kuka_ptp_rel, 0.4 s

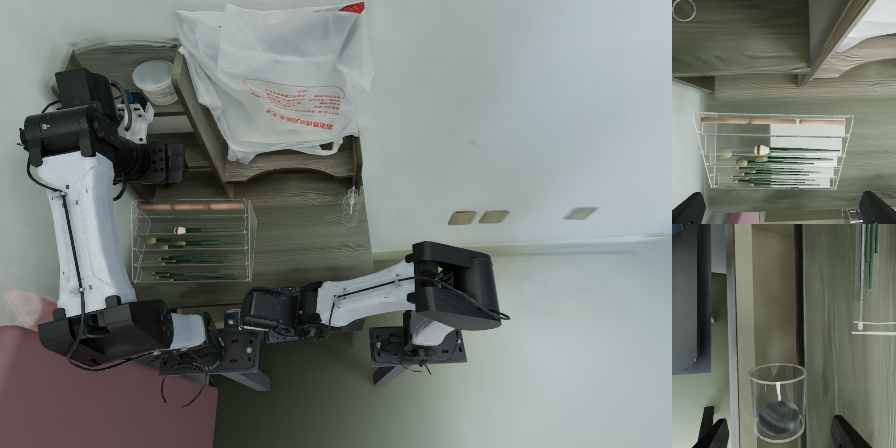R joints 84 87 42 -19 16 -15, 77 93 41, 31 41 -86, 94 2 35, 63. L joints 13 78 97 -84 7 11, 279 274 300, 45 -1 -89, 0 -100 1, 95. Camera -148 -31 858, 48 -3 -88, -4 -100 1

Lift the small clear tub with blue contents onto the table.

R: PTP_REL {A1 0.00, A2 0.32, A3 0.43, A4 -0.43, A5 0.07, A6 -0.01}
R: GRIP(64.2)
